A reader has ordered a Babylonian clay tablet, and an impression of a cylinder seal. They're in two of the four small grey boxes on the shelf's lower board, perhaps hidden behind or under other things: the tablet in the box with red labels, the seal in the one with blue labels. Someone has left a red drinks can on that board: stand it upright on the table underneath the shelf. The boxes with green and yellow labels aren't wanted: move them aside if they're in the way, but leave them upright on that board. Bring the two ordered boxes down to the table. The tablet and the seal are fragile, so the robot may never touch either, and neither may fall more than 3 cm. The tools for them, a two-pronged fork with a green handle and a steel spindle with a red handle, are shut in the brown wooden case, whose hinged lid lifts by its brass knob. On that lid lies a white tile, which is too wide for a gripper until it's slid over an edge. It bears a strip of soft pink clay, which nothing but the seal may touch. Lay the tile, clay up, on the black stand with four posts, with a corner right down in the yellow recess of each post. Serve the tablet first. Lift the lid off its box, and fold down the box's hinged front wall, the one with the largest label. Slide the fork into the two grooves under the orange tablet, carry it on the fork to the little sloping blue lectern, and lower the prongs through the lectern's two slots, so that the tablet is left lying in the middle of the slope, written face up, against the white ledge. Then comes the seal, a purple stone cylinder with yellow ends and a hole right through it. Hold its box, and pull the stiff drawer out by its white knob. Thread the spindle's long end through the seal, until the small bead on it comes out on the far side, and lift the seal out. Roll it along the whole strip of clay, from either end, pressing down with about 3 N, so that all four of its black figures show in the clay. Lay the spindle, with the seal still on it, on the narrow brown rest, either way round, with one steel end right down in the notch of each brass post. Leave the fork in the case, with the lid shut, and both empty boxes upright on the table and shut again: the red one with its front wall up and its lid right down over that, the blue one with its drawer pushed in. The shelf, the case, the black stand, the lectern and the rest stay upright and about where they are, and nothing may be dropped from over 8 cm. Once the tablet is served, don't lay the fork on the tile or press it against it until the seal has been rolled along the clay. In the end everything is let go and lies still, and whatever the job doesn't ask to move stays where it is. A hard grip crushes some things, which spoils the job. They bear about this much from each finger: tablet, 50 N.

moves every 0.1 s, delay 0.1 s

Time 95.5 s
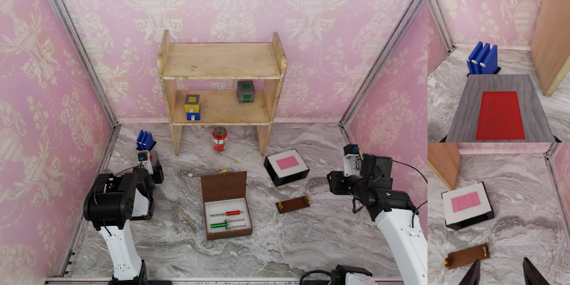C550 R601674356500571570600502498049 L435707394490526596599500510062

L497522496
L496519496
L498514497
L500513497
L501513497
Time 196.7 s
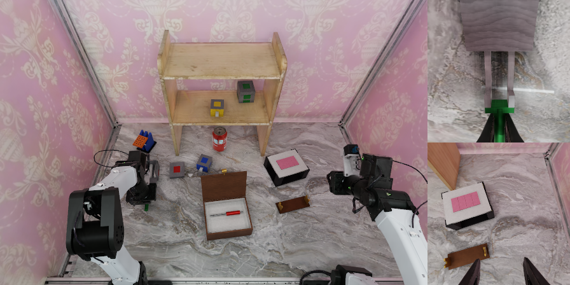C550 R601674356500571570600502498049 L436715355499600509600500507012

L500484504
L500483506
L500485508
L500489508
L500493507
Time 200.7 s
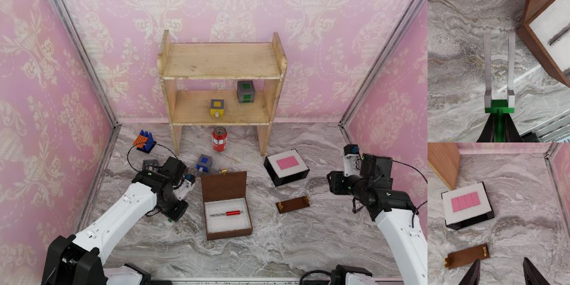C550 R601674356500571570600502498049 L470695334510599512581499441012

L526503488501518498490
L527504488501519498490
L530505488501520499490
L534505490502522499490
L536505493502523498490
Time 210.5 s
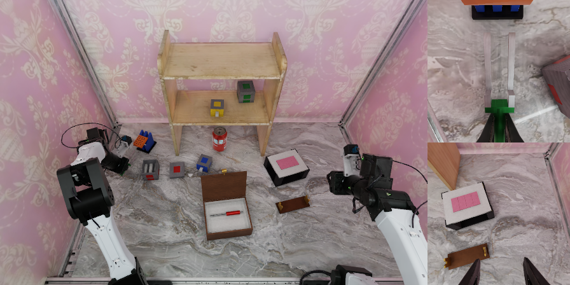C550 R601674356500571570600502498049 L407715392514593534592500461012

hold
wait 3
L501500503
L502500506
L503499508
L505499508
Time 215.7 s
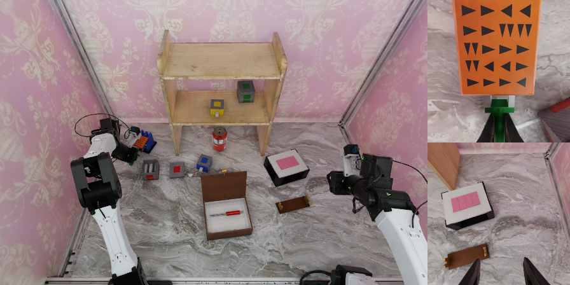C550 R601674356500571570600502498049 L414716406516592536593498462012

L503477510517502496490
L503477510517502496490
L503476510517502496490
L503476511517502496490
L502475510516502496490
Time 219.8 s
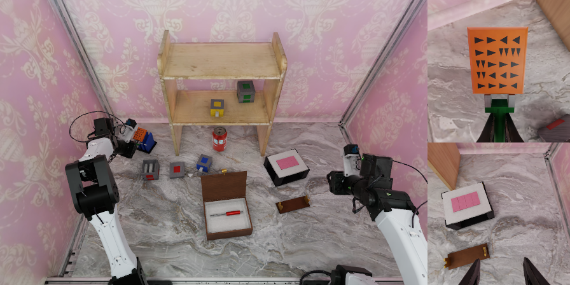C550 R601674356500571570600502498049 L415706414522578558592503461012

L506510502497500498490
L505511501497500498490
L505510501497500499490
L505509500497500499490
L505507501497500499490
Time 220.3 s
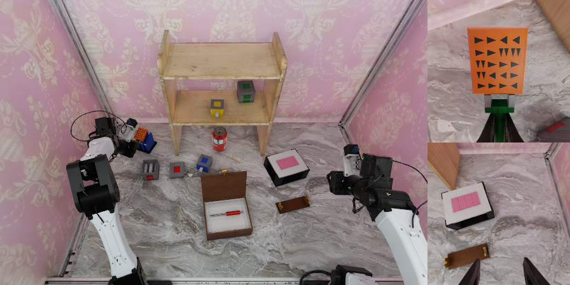C550 R601674356500571570600502498049 L416707414522578558592503461012

L504507500497500498490
L504508500497500498490
L504508499497500498490
L503506498
L502502499
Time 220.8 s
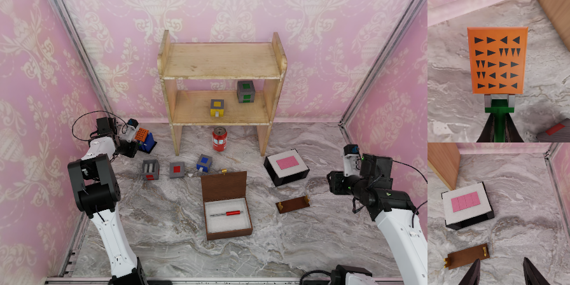C550 R601674356500571570600502498049 L417709414523580556592500461012

hold
L500498501
L500498501
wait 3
L501501501
L501503501
L501505502
L502507503
L502509504
L502509505
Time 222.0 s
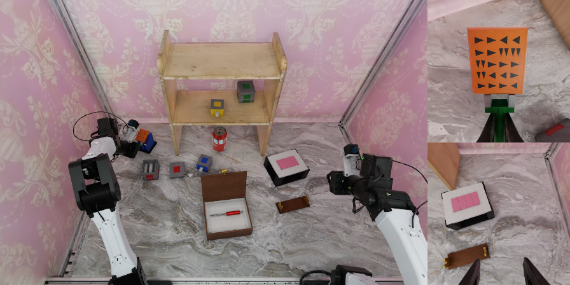C550 R601674356500571570600502498049 L417710414523580555592500462012

L501506504
L501503504
L500501504
L500501503
L500501503
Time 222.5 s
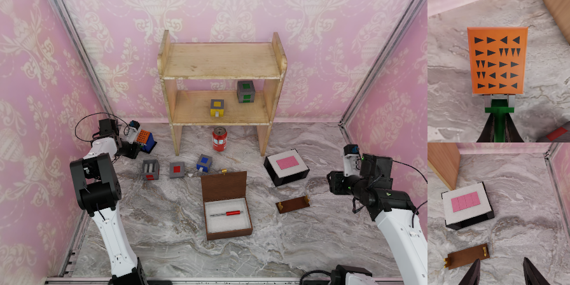C550 R601674356500571570600502498049 L417711415524580555592499462012

L500501503
L500501502
L501502501
L501502500
L500502499
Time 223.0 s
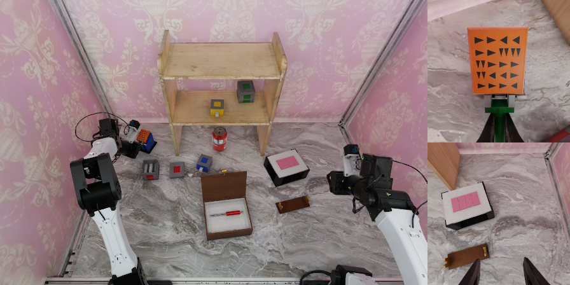C550 R601674356500571570600502498049 L417711416523579556592500461012

L500502499
L500502498
L500502498
L500502498
L500502498
L500502498
L500502499
hold
L499501498
L498502496
L496504495
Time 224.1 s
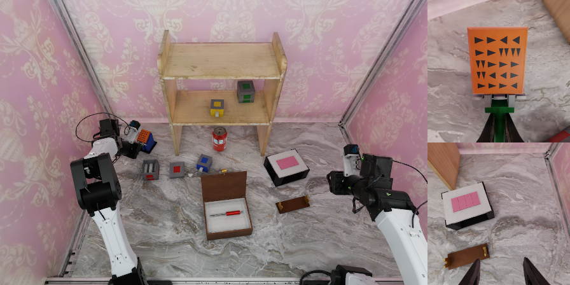C550 R601674356500571570600502498049 L417712415524580556592500461012

L495502496
L496502497
L497503497
L497504497
L497504498
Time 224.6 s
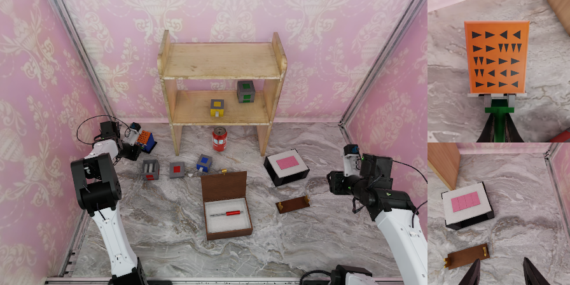C550 R601674356500571570600502498049 L417714414524580556592500461012

L497505498
L497506498
L497506498
L497505498
L497504498
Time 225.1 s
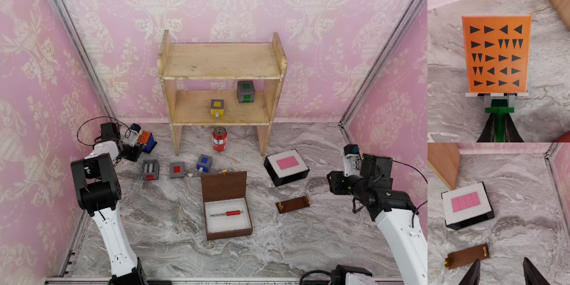C550 R601674356500571570600502498049 L417715414524579556592500461012

L497503498
L497503498
L497503498
L498502499
hold
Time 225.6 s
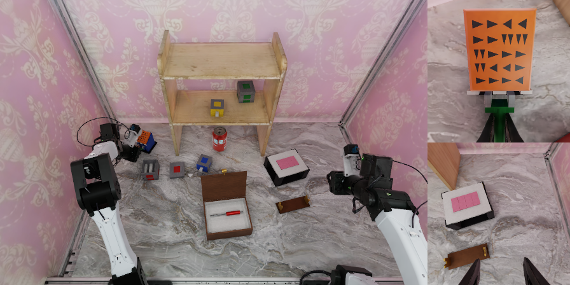C550 R601674356500571570600502498049 L417716414524579556592500461012

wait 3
L500500498499499501490
L499500496497499501490
L498500494496499502490
L498500493494499503490
L496500493494499504490
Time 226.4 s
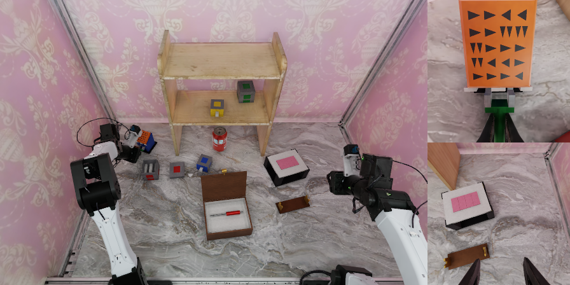C550 R601674356500571570600502498049 L417717413524581554592499461012

L495498494494499504490
L495497495494499504490
L495498495494500504490
L495499494494499504490
L495500493493499505490
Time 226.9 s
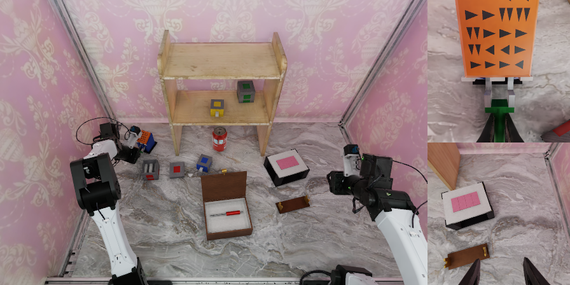C550 R601674356500571570600502498049 L416717411522584549592499461012

L495500493493499505490
L494499493493499505490
L495498495495499504490
L496498497497499503490
L497498499498499503490
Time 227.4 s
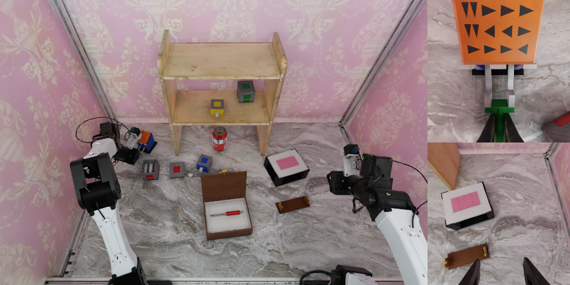C550 R601674356500571570600502498049 L415718408520588544592499461012

L497497500
L497497500
L497497500
L497497501
L498497501
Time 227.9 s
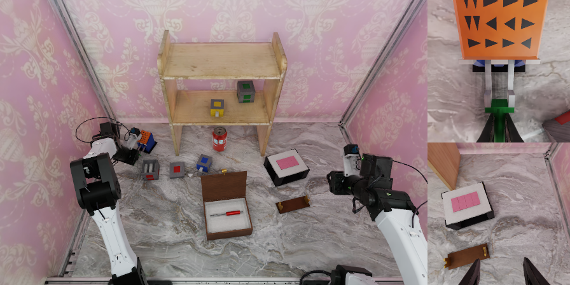C550 R601674356500571570600502498049 L414718408518589543592500462012

L499498501
hold
hold
hold
hold
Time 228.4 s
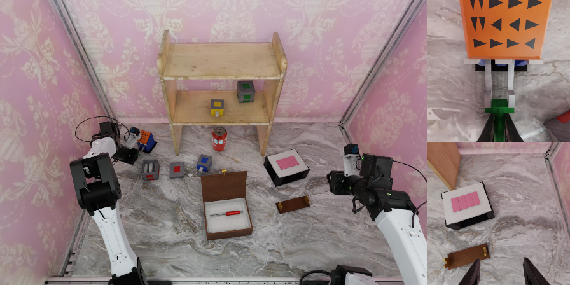C550 R601674356500571570600502498049 L414717408517589543593500462012

L499499499499500500490
L498499496498500500490
L496500492497500501490
L496502489495500502490
L496502486494501502490
L496501484494501502490
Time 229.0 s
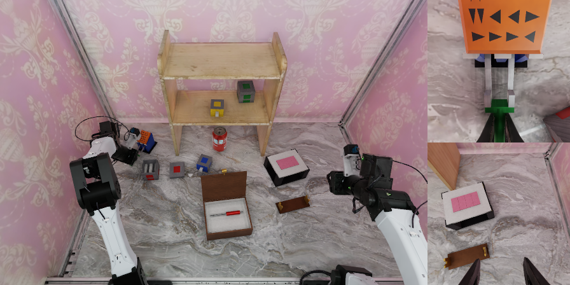C550 R601674356500571570600502498049 L413718406516591539592500462012

L494500484495501502490
L493498484496500502490
L492496483497500501490
L493495482
L496494484
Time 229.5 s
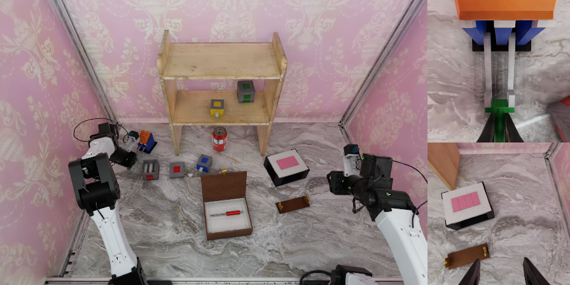C550 R601674356500571570600502498049 L411720402514593534592500461012

L497491485
L497491485499500501490
L497491485
L497490485
L496490484
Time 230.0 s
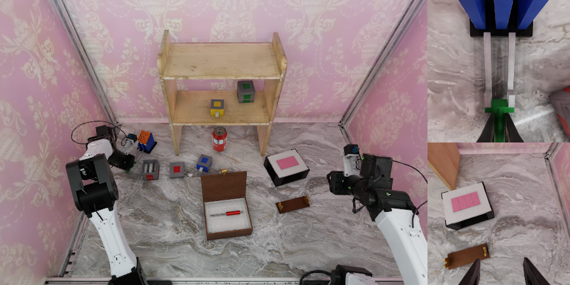C550 R601674356500571570600502498049 L410720399514594532592500461012

L496490485499500501490
L497489488
L499489491
L500489492
L500489493
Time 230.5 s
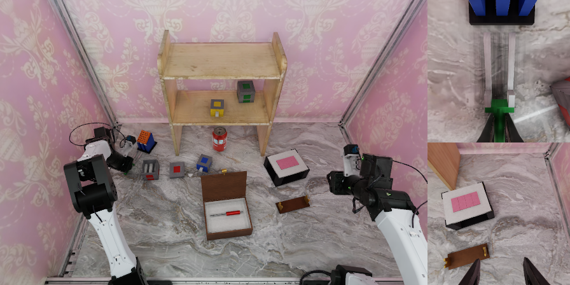C550 R601674356500571570600502498049 L409720397513594531592500461012

L500489493
L500490495
L500492498
L500497499
L501502499
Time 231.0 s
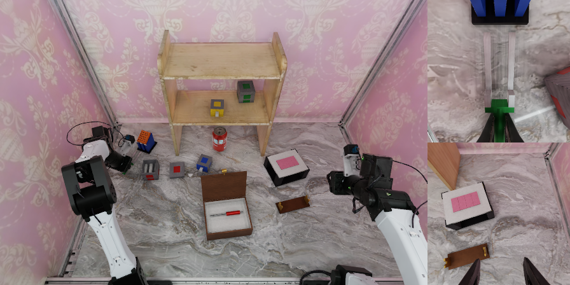C550 R601674356500571570600502498049 L409716395513594532592501461012

L501503499
L501502500
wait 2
L498486501502500500490
L496472501
L495454497503500501490
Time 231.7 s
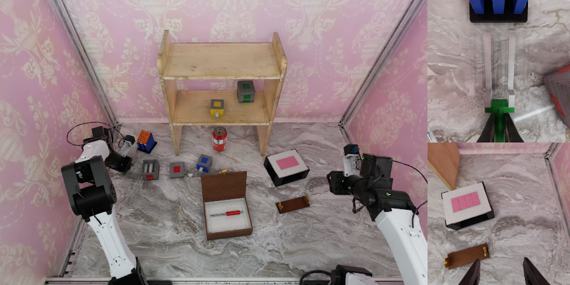C550 R601674356500571570600502498049 L409716394513594530592499462012

L495438496505501501490
L505444485504503501490
L515458474501506500490
L523477467498507499490
L528492462495508498490
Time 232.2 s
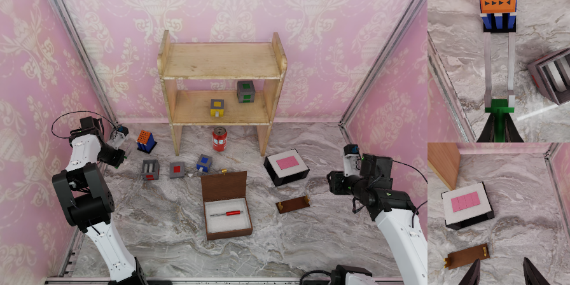C550 R601674356500571570600502498049 L409697388511593535591504459012

L529497462495508498490
L531496463496509499490
L524494476499508499490
L524491477500508500490
L525491475500508500490
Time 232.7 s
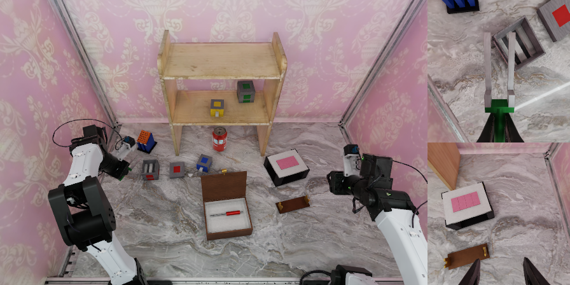C550 R601674356500571570600502498049 L417695374514595530588502452012

L530492469499509499490
L533490469499511500490
L533491469499511500490
L534494469498511500490
L535497469498511500490
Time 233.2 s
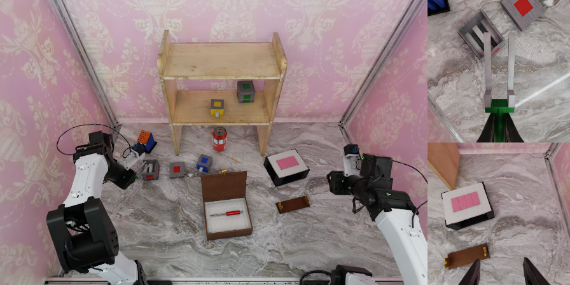C550 R601674356500571570600502498049 L427691362516595528582503443012

L536498470498511500490
L536498470497511500490
L536499471497512501490
L537500472497512501490
L536503472496511501490
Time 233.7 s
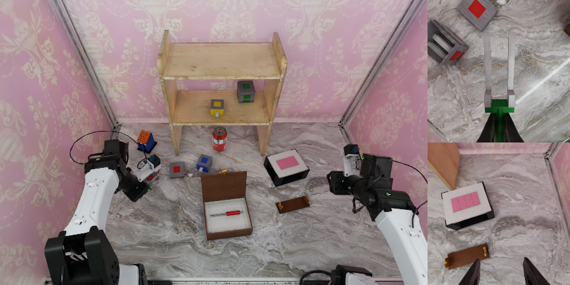C550 R601674356500571570600502498049 L444688350520595525570504429012

L536503473496510501490
L536504474496509502490
L536504475496509502490
L536504475496508502490
L535504476496507502490
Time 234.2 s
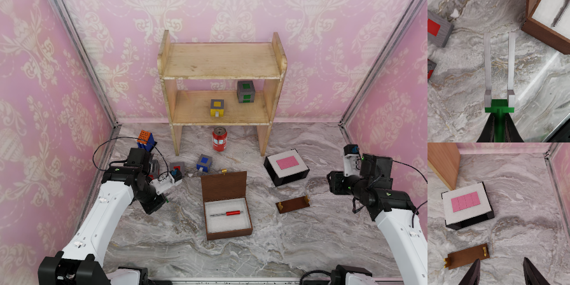C550 R601674356500571570600502498049 L458688340522595520557504418012

L534504476496507502490
L535505479497507502490
L536506481497507502490
L537507483498507502490
L539508490499507502490
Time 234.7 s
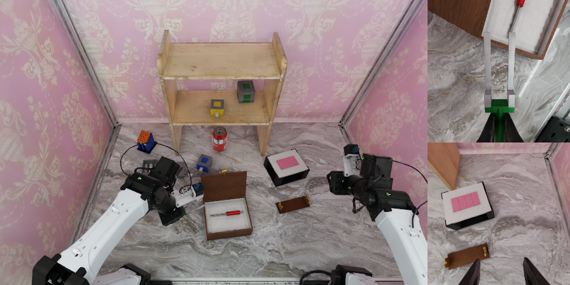C550 R601674356500571570600502498049 L474689330524596513541503409012

L541510497500507501490
L544512503500507501490
L532507508501503500490
L535505514503504499490
L539505517504505498490
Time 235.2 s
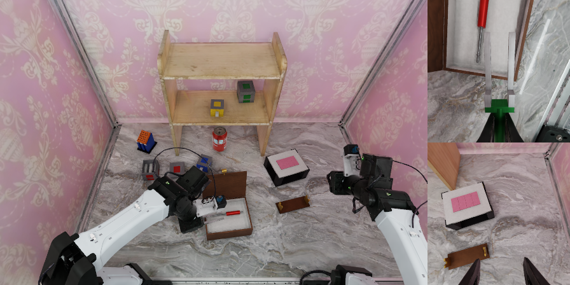C550 R601674356500571570600502498049 L488693326523597507528501404012

L547509518503508499490
L537508514503506499490
L534513513502506499490
L532516511502506500490
L532518510501507501490
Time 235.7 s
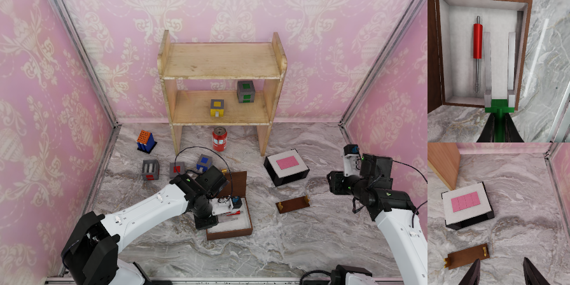C550 R601674356500571570600502498049 L500698329523597505518501402012

L524521508500505501490
L514520506501503500490
L510519505501502500490
L507520502
L505521500499502502490
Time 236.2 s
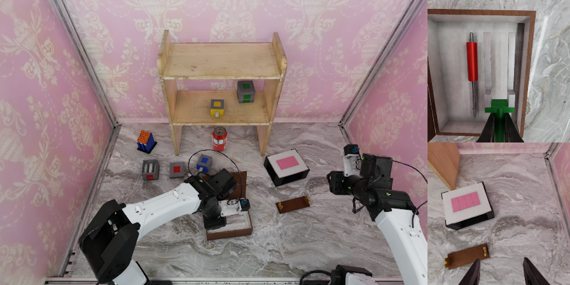C550 R601674356500571570600502498049 L505704330523597504514501401012

L504517499499502502490
L505516500
L504516500
L504518499
L503518499
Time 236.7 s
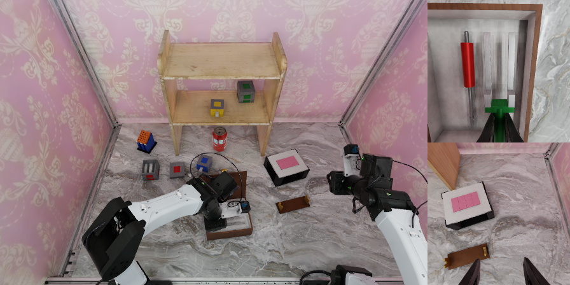C550 R601674356500571570600502498049 L505707330522597504514501401012

L504517500
L504514500
L504511500
L503510499
L503509499
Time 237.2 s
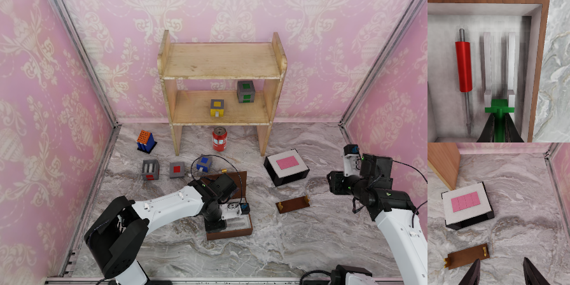C550 R601674356500571570600502498049 L505710330522597504514501401012

L503509499
L502509499
L502508499
L501504500
hold
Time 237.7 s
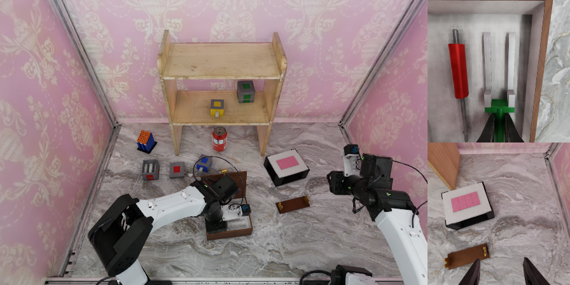C550 R601674356500571570600502498049 L506712330521598503513500401012

hold
hold
L499501500500500500521
L500501500500500500521
L500501499500500500516
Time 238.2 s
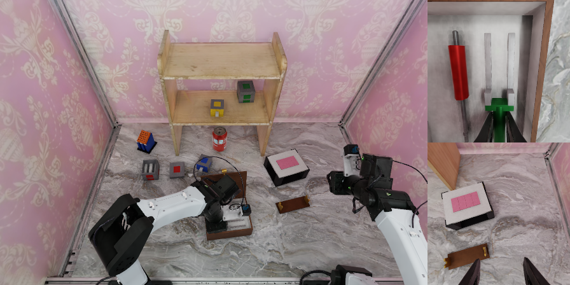C550 R601674356500571570600502498049 L506712330521598503512500401032

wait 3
L502490502
L504480504501500499500
L505470505502500498500
L506464506502500497500
L499458505503496497500
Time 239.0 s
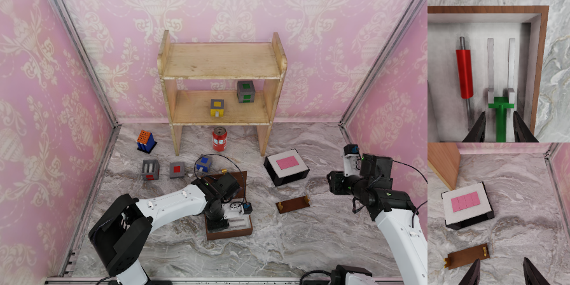C550 R601674356500571570600502498049 L507708331522598503512501401032

L492452504503492497500
L482453504504486497500
L475458505503480496500
L470463507503476496500
L469466508503474496500
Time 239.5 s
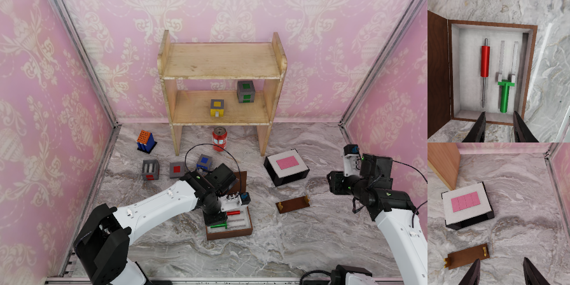C550 R601674356500571570600502498049 L504695333525596510523504403032

L471465509504473496500
L472462511505473495500
L473462514506472494500
L474460517507472493500
L473466519507472493500
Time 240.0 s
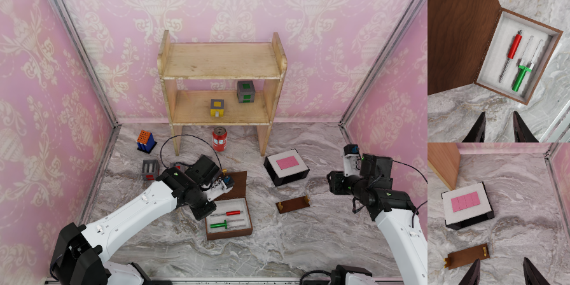C550 R601674356500571570600502498049 L493683337525594524554507416032

L472472521506472493500
L471483523505472494500
L471489525505473495500
L473496531506473495500
L474502536508474494500
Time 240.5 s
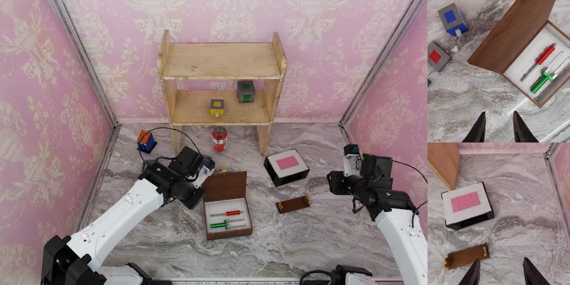C550 R601674356500571570600502498049 L483680345519592535578507438032

L482501529507480495500
L485505532507482495500
L487508537508483495500
L487509534507485496500
L486511536507484496500
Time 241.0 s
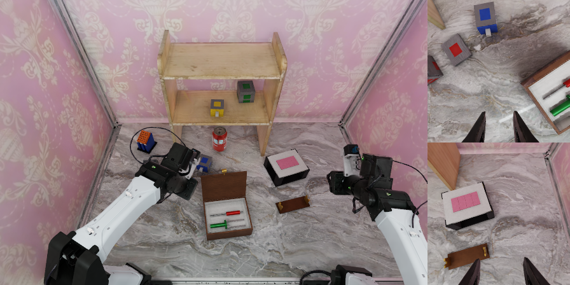C550 R601674356500571570600502498049 L476685355513590542590507457032

L487509539508483495500
L487508537508484495500
L485510539508483495500
L485511541509483495500
L485509540509483495500
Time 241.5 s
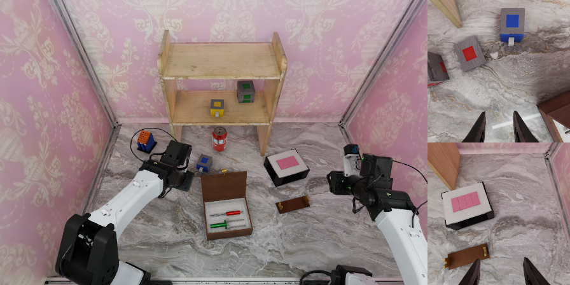C550 R601674356500571570600502498049 L472692365509588546596505471032

L485509542509483495500
L484506545510482495500
L484505547511481495500
L484505544510482496500
L487501541511485496500
